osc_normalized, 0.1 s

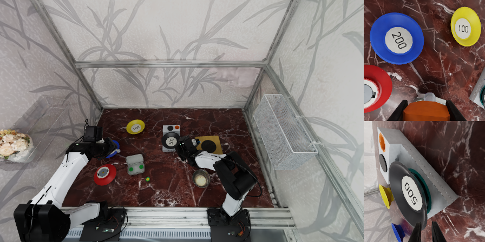R 357 -50 63, 60 43 -67, -55 -38 -74, 15. L 297 301 163, 49 -1 -87, 58 -74 34, 45. Camera -107 -85 905, 63 1 -78, 1 -100 -1

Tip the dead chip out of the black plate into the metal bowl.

[0.000, 0.000, 0.000, 0.000, 0.000, 0.000, 0.69, 0.000, 0.000, 0.000, 0.000, 0.000, 0.000, 1.00]
